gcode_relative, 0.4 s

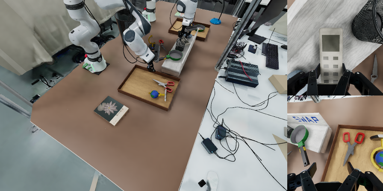R 536 -429 172, 28 44 -85, 37 -87 -33, 83. L 573 147 95, 0 0 -100, -66 -75 0, 57. Camera 839 -1129 866, -29 49 -82, 87 49 -1

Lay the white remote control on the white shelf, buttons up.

T1 G91 G1 X18.2 Y-51.0 Z-17.3 A-7.0 B1.3 C-8.4 S82.5
T2 G91 G1 X0.1 Y0.0 Z-10.7 A0.0 B0.0 C0.0 S17.5
